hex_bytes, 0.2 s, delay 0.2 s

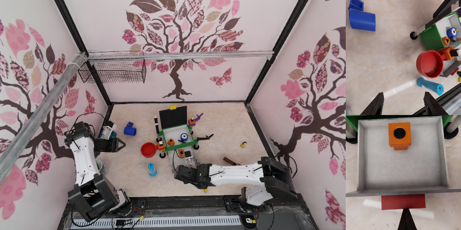R 81 818 279, -12 86 49, 97 0 24, 0. L -285 683 369, 45 79 41, 89 -40 -22, 54. Camera 888, -1 77 64, 100 1 0

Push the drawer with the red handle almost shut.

90A80B8A37F88037FFFF88008008008008008006C9
